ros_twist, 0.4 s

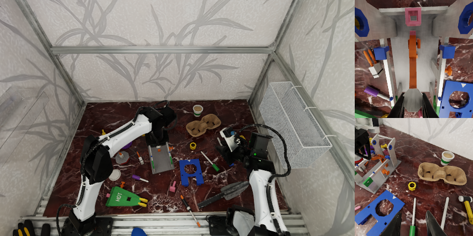R 283 -262 200, 67 55 -50, 63 -77 0, 35. L 334 21 123, 10 3 -99, 23 -97 -1, 23. Camera -121 -72 892, 63 0 -78, -1 -100 0

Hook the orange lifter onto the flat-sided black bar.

right_twist: {linear: {x: 0.000, y: 0.000, z: 0.000}, angular: {x: 0.00, y: 0.00, z: 0.00}}
right_gripper: {position: 0.035}
left_twist: {linear: {x: 0.012, y: 0.005, z: -0.017}, angular: {x: 0.00, y: 0.00, z: 0.03}}
left_gripper: {position: 0.000}
